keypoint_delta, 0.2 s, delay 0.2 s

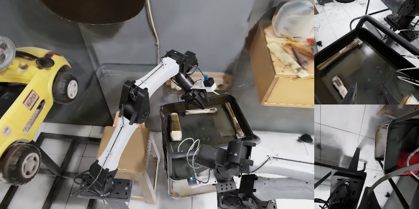R 162 815 269, -8 100 5, -17 -6 98, 2. L 151 735 564, 63 62 -48, -57 -5 -82, 35. Camera 887, -5 79 61, 100 6 0

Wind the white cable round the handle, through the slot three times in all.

R502493542491498509485498498 L531518459471521503477516486
